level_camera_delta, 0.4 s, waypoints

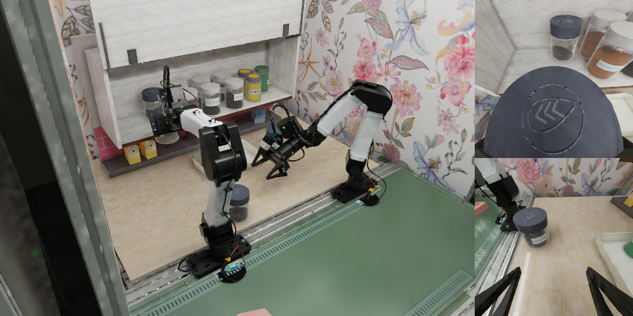R 91 759 1087, -78 42 -46, -51 1 86, 91. L -248 598 1134, -43 51 74, 86 0 50, 85. Camera 866, 0 54 84, 100 0 0

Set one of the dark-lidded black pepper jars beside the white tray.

R484502473500468500501 L455475475501497501480
